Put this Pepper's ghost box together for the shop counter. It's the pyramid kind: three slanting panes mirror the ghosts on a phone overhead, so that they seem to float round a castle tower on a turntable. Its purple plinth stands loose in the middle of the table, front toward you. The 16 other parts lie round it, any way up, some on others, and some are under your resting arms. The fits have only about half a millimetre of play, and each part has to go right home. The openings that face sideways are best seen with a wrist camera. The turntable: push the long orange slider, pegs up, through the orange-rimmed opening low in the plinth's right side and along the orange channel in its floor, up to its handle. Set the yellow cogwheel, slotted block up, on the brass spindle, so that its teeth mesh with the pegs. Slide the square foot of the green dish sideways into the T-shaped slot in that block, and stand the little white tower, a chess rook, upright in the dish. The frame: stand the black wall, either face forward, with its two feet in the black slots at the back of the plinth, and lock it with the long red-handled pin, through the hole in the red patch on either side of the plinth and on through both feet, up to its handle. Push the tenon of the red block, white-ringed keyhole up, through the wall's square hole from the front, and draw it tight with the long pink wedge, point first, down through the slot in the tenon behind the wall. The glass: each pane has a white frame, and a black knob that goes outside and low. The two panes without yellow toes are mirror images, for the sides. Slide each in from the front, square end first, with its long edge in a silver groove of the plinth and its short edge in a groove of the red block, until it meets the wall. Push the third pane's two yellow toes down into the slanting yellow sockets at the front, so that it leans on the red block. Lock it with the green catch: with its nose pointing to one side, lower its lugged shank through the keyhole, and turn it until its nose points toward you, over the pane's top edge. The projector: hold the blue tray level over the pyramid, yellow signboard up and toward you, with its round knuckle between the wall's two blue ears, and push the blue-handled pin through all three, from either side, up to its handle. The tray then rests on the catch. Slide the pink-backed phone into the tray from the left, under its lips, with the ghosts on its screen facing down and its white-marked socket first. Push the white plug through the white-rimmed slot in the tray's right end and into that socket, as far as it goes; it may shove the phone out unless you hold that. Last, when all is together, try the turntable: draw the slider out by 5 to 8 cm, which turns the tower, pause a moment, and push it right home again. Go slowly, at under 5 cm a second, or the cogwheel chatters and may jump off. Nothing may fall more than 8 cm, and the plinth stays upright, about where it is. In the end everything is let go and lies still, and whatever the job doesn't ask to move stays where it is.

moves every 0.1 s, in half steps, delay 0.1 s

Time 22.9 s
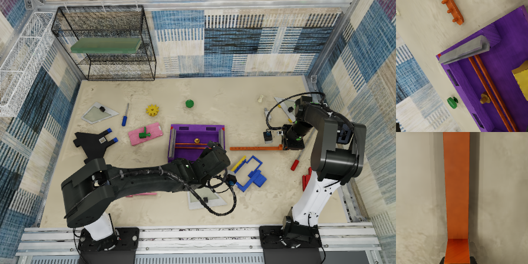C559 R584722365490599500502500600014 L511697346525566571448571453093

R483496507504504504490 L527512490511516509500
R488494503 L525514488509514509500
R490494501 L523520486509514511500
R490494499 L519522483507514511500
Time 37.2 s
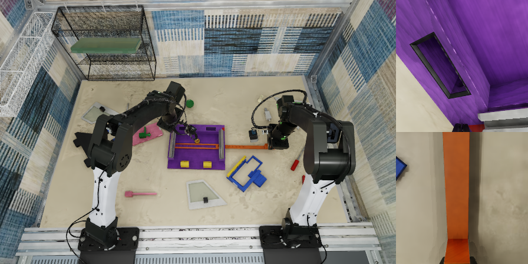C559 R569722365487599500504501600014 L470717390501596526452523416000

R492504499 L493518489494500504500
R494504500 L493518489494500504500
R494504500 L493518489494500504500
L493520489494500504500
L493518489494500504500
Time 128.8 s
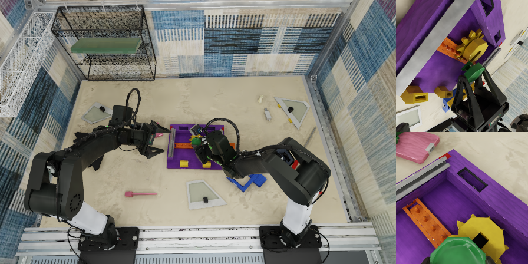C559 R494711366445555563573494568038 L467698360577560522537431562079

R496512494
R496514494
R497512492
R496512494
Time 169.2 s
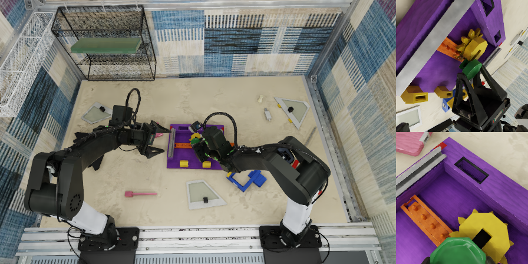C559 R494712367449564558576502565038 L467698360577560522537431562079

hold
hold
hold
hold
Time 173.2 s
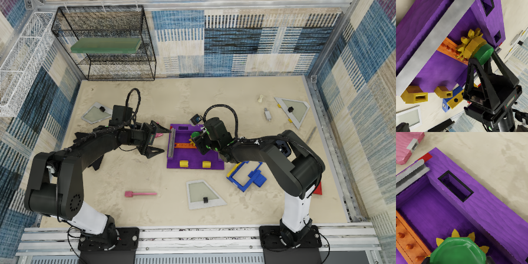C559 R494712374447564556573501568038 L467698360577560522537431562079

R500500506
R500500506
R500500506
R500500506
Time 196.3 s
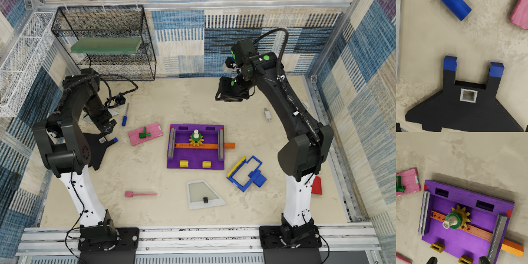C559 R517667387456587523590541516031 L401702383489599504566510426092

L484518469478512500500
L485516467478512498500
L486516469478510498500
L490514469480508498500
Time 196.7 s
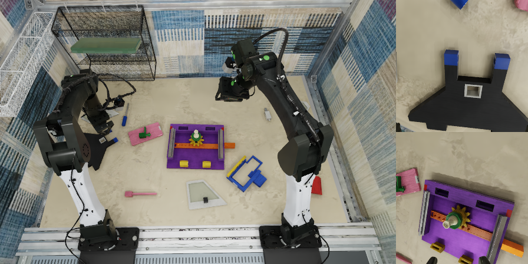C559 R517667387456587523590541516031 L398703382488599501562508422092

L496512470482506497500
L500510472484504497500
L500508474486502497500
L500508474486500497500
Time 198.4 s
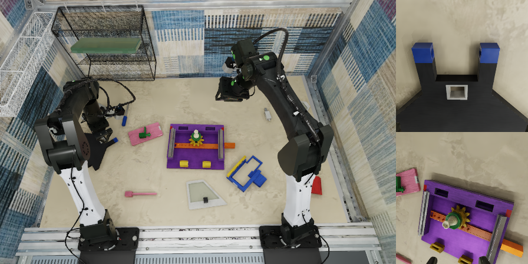C559 R517667387457587524590541516031 L397711376489599490560499420092

L493548509506500500500
L495542510
L495536510
L495528510
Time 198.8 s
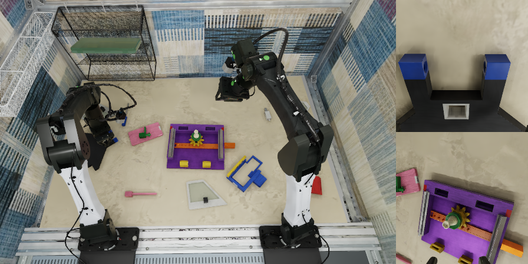C559 R517667387457587524590541516031 L396717376489599491560499420092

L495526508
L495524508
L496526506
L498526506
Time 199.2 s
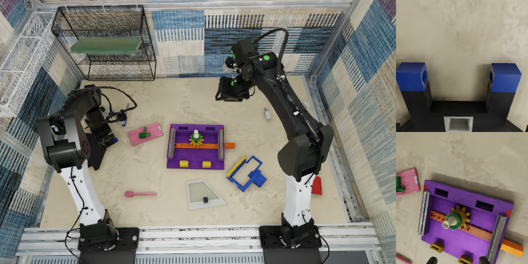C559 R517667387457587524590541516031 L396720377489599492560500420092

L498524502
L498518504
L498512504
L498508506
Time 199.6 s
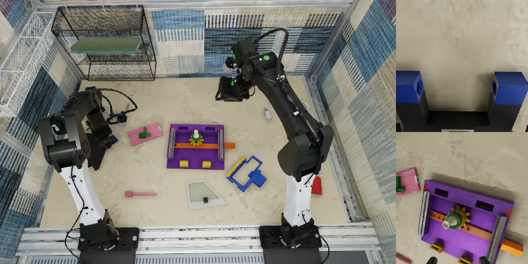C559 R517667387457587524590541516031 L396723376489599492560500420092

L498508504
L500508502
L498508502
L500508502
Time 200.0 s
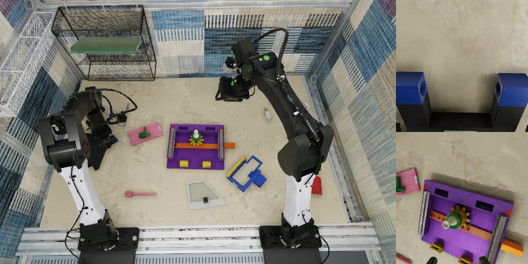C559 R517667387457587524590541516031 L395723377489599493560501420092

L500504502
hold
hold
hold
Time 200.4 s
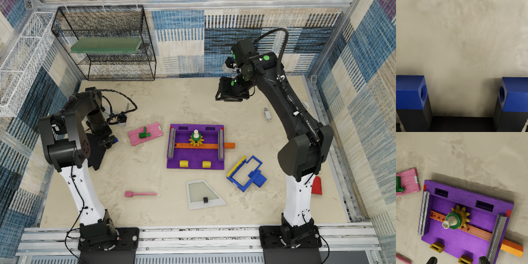C559 R517667387457587524590541516031 L395724377489599493560501420092

hold
L502500500500500500460
L506500500500502500460
L504500500500502500460
L504500500500500500460
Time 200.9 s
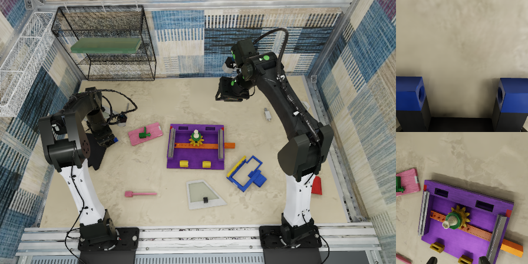C559 R517667387457587524590540516031 L395724377489599493560501420076

L504500500500500500460
L504500500
L504500500
hold
R502502502502492500500 L502476500
R506504502506484502500 L502452502
R506506502508476505500 L509428515506498504490
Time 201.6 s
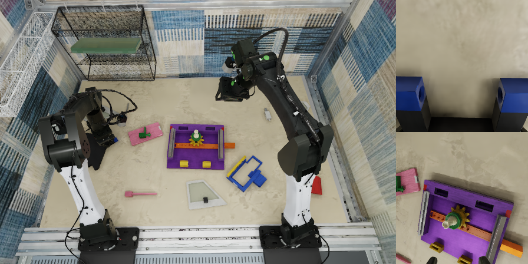C559 R517667387456587524590540518031 L395724377489599493560501420076

R506510502508470507500 L518406531513498509490
R506512502508472507500 L521400538519498514490
R504514500507470509500 L530396547525496516490
R500516498507470509500 L534392555533494519490
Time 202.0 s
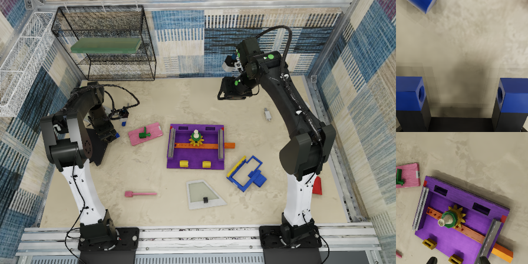C559 R519667388453585523587540529031 L398719380489599494560502420076

R500512500509468511500 L535390565538492521490
R498510500507476509500 L520406552533492519490
R498510500509476511500 L522404554537490517490
R500512500509476511500 L524400558541488515490
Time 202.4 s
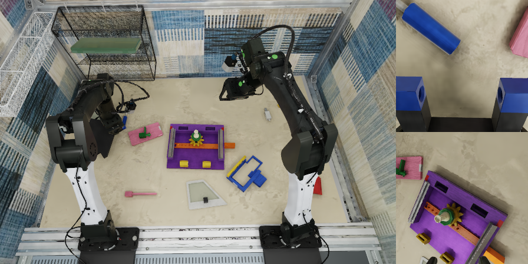C559 R520668388448583520581540542031 L407711386483598504559514420076

R502510500511472511500 L533388567547488516490
R500500500509478511500 L525394560543490513490
R496500498505484508500 L531388561547490512490
R492502495501490508500 L531386559547488510490
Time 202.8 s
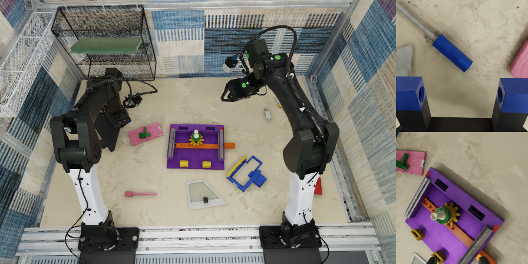C559 R521669389444581518576540551031 L413705392479597514560524424076

R492504495500494506500 L539376561551486510490
R492504495500496506500 L530386556547490510490
R494506498498496506500 L534380553550488506490
R494504498 L534376551550488504490
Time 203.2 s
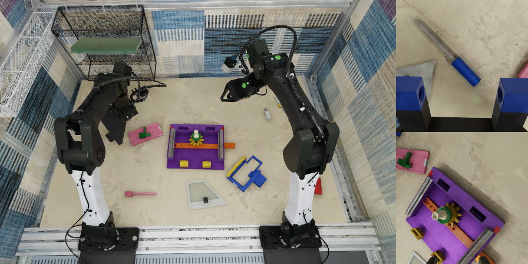C559 R521669389443580518574541554031 L420699397476594525561535428076

L542366553554486504490
L534374549550488504490
L539368543552488500490
R502504502 L539364541554486498490
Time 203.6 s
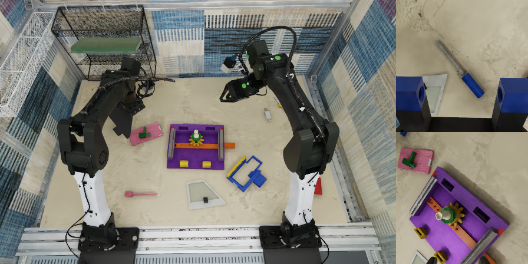C559 R520669388441579516572542555031 L428692401475590536562543434076

R502504500 L545354542556486496490
R502504500 L535366539552488496490
R500504500 L541364539555488492490
R500504500 L543364536557484490490
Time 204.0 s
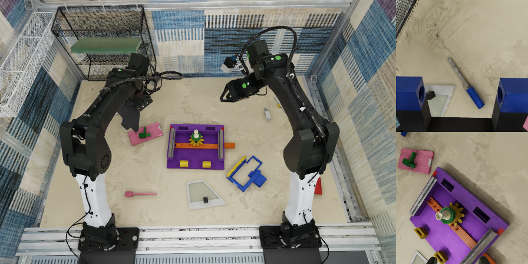C559 R520669388441579517572543555031 L436684404475585546564550442076

R500504500 L549362536559484491490
L569370540563486485490
L577378544568484479490
L561388541564484479490
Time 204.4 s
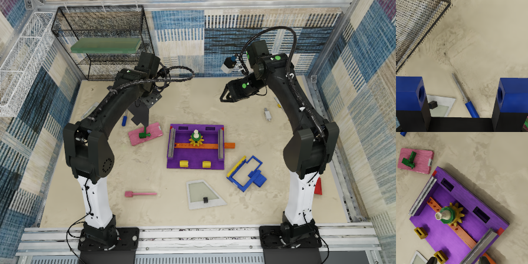C559 R520669388441579516572543555031 L446678406477579557567555451076

L559410535562484477490
L562426533562482475490
L558426531560484475490
L568420527563484469490
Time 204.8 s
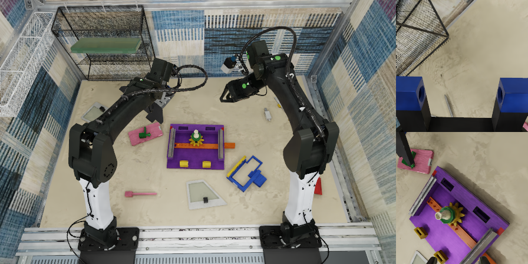C559 R520669388441579516572543554031 L457680408481571568572557461076

L574412526567484463490
L558408523563484467490
L563406515563484461490
L565400509566484455490
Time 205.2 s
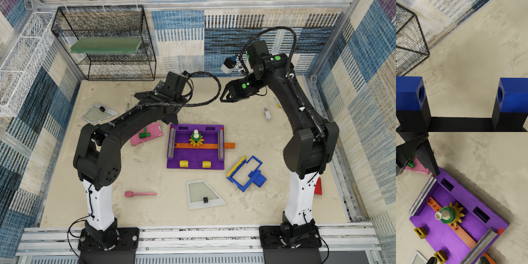C559 R520669388441579516572543554031 L468684408485562577578555470076

L549398510559484461490
L556398498560486455490
L561400491562486449490
L560408479560486447490
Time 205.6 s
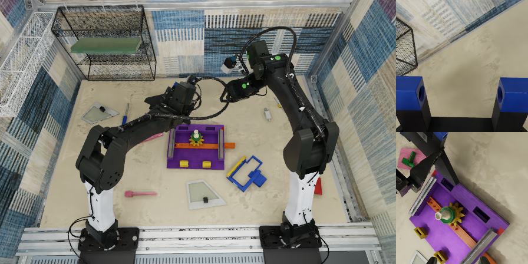C559 R520669388441579516572543554031 L477685406490551585585549480076

L560410477557488444490
L556418474550490446490
L547424470546492445490
L541428463542492447490
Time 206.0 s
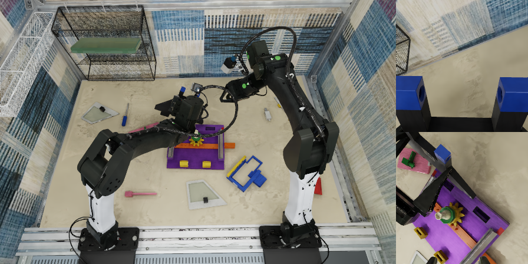C559 R520669388441579516572543554031 L486685400495537593593537490076

L537430459538494447490
L533432460534496451490
L527434464532496454490
L518436471529496458490
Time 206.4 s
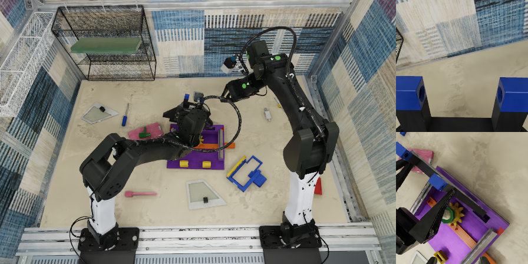C559 R520669388441579516572543554031 L491685394499529596597524494076

L516438475527496462490
L512440481527494464490
L509444483525494466490
L507452487523494468490
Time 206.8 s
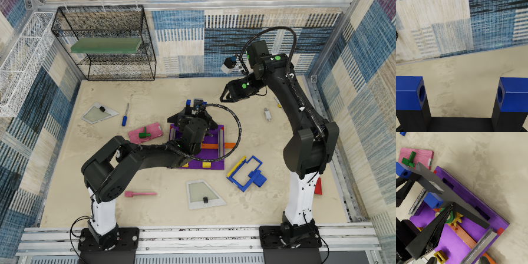C559 R520669388441579516572543554031 L494686389503524597599514494076

L505460490522494470490
L502458498520494473490
L502464502518492477490
L502468502516494481490
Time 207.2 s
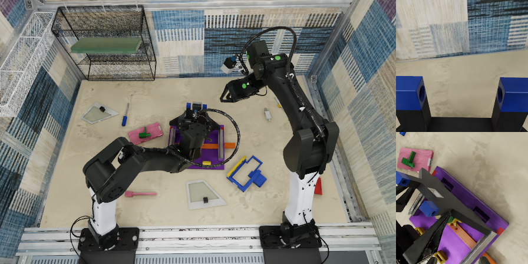C559 R520669388441579516572543554031 L494687387504520598600507494076

L502472502515494483490
L502476502515494485490
L502482502513494485490
L500486502511494487490
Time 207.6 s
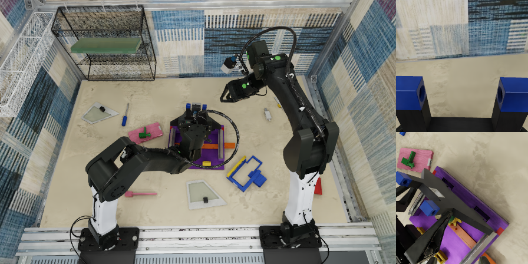C559 R520669388441579516572543554031 L495688387504517598600504495076

L500486500511494489490
L500484500509496491490
L500484500509496493490
L500484500506496494490
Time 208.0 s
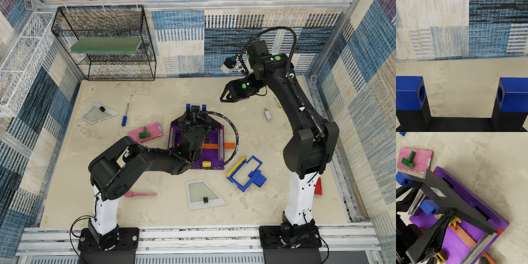C559 R520669388441579516572543554031 L494688387504515599600502496076

L500484500506496494490
L500484500506496494490
L500484500506496494490
L500484500506498494490
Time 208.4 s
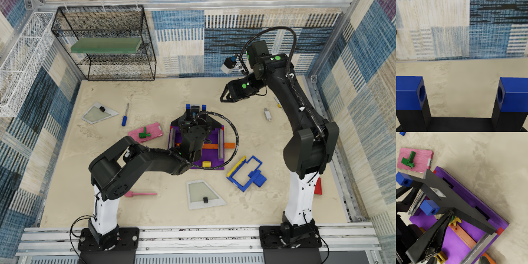C559 R520669388441579516572543554031 L494688387503515599600501496076

L500482500504498494490
L500482502504498496490
L500484502
L500484502
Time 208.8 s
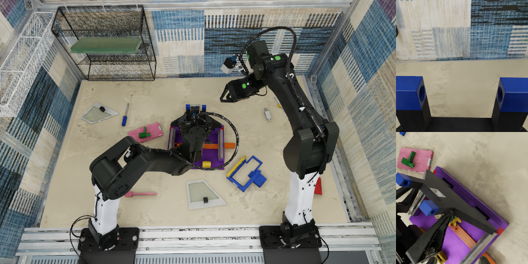C559 R520669388441579516572543554031 L494688387503514599600501497076

L502486502
L502488502
L502488502
L502490502
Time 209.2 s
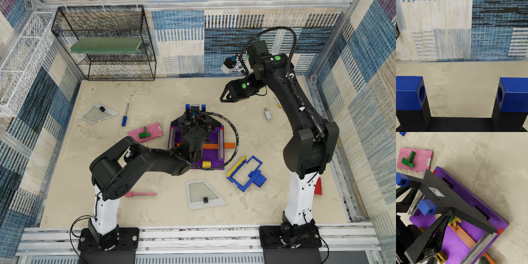C559 R520669388441579516572543554031 L494688387502513599600500498076

L502490502
L502490502
L502490502
L502490502
L502492500
L502494500
L500496500
L500496500
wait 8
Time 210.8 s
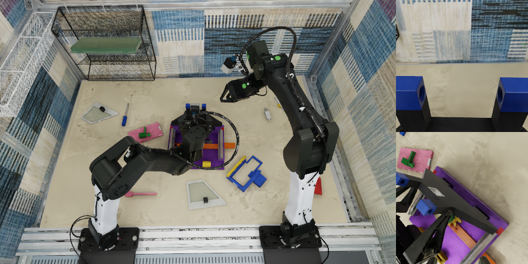C559 R520669388441579516572543554031 L494687387502513599600500498076

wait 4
L502504498
L502506498
L502510496
L502512496500502500490
L500514498
L500516498
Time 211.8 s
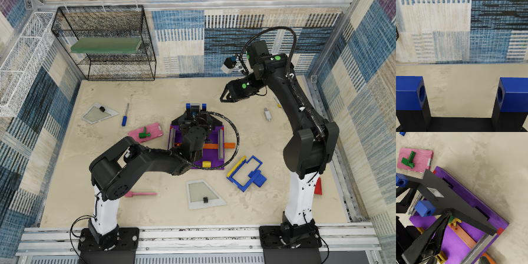C559 R520669388441579516572543554031 L495686387503513599600500497076

L496520496
L493524491
L490526497
L490528501
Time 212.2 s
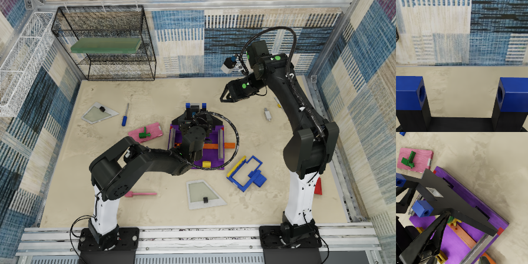C559 R520669388441579516572543554031 L495686387503511599600498498076

L496526504
L502528502
L504528498
L504530496
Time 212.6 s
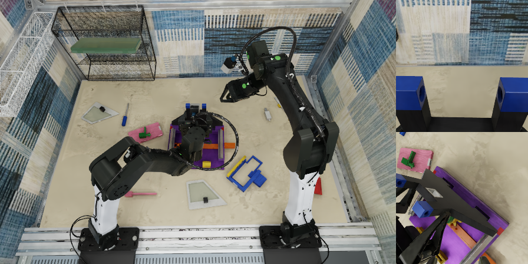C559 R520669388441579516572543554031 L495686387503511599600498497076

L502532496
L499532492
L492534495
L486536499
L488538503496498504490
L487540507496498506490
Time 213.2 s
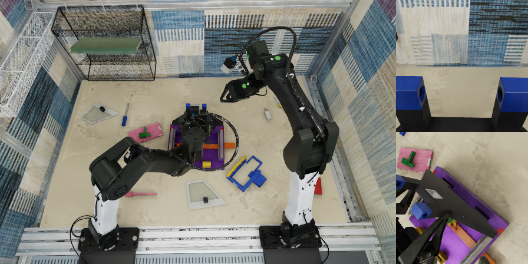C559 R520669388441579516572543554031 L495686386504511599600498497076

L496538502496500506490
L500540498496500504490
L500546498496500504490
L498552502496500506490
L496554502496500506490
L496558504494498506490
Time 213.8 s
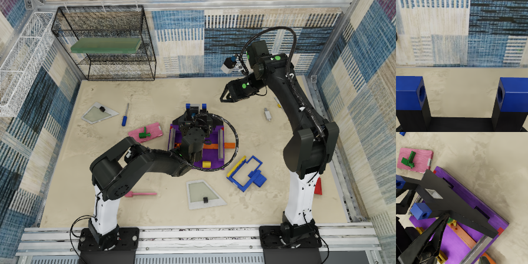C559 R520669388441579516572543554031 L495686386504510599600497497076

L494560504494498506490
L494554504494498506490
L494556504496498506490
L492554503
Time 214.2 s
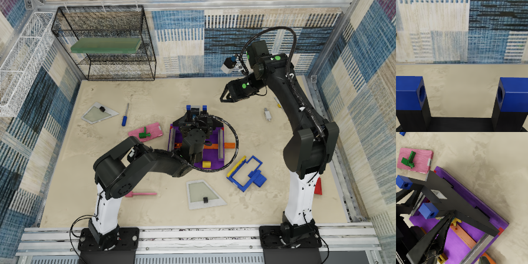C559 R520669388441579516572543554031 L495688386504511599600498497076

L492554503496498504490
L492554503494500506490
L494554502494500506490
L496554502492500505490
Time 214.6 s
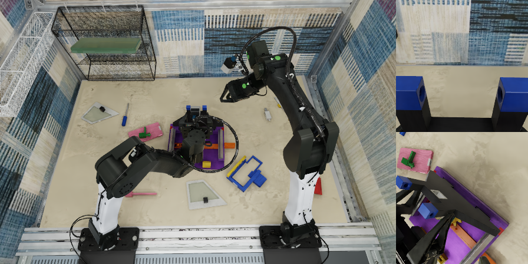C559 R520669388441579516572543554031 L495688386503509600600497497076

L496554502492500505490
L496554502492500505490
L496554502492502505490
L496552502491502507490
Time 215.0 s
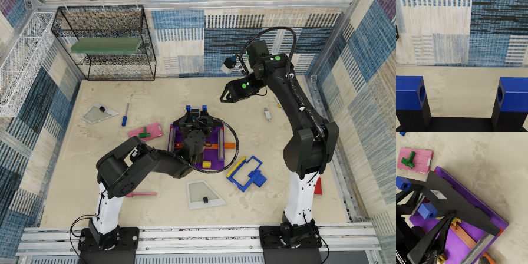C559 R520669388441579516572543554031 L495688386502508600600497498076

L496552502489502507490
L496554502487502507490
L496552502487502507490
L496552502487504507490
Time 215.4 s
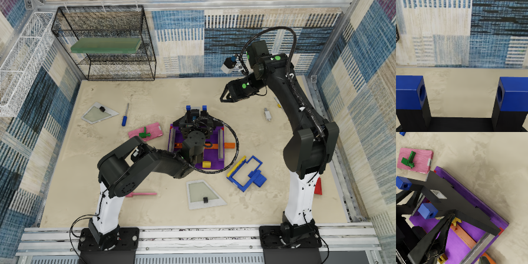C559 R520669388441579516572543554031 L495688386502507600600497498076

L496552500487504507490
L496552500487502507490
L496552502487502507490
L496552500487504507490
L500500500500500500490
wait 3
L500500502498500502490
L502498504496500502490
L504496506494502504490
L506496506492502505490
L502496504492502505490
L498494504494502504490
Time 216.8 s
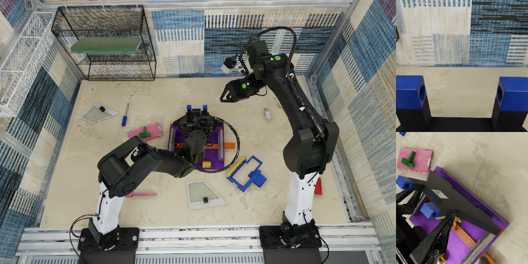C559 R520669388441579516572543554031 L496688387501508600600499499076

L492492499494502502490
L488492495
L488492495
L488492495
